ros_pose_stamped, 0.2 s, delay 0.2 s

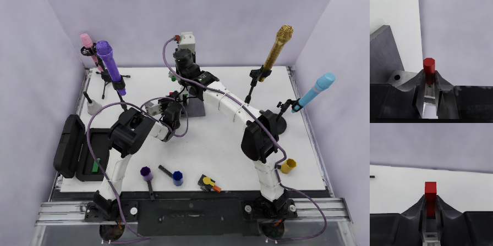R 528 18 290, 96 9 -26, 9 -100 0, 14. L 516 65 91, 97 18 -17, 17 2 99, 15. Camera -157 12 948, 51 1 -86, -1 -100 -1
right_pose: {position: {x: 0.5278, y: 0.0181, z: 0.2899}, orientation: {x: -0.791, y: -0.038, z: -0.610, w: 0.028}}
right_gripper: {position: 0.0141}
left_pose: {position: {x: 0.5155, y: 0.0654, z: 0.0908}, orientation: {x: 0.492, y: 0.585, z: 0.500, w: 0.407}}
left_gripper: {position: 0.0154}

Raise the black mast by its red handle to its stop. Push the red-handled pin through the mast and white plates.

right_pose: {position: {x: 0.5258, y: 0.0205, z: 0.2890}, orientation: {x: -0.791, y: -0.040, z: -0.609, w: 0.028}}
right_gripper: {position: 0.0000}
left_pose: {position: {x: 0.5170, y: 0.0520, z: 0.0909}, orientation: {x: 0.500, y: 0.581, z: 0.497, w: 0.407}}
left_gripper: {position: 0.0000}
